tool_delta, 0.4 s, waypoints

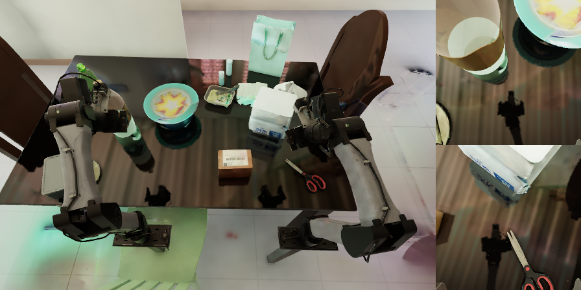R 277 662 446, -6 85 52, 95 -11 29, 92. L -359 616 468, -2 83 55, 100 1 2, 92. Camera 923, -1 85 52, 100 1 0

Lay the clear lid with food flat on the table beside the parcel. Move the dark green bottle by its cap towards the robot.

R551408535487529460500 L562468490505539494488
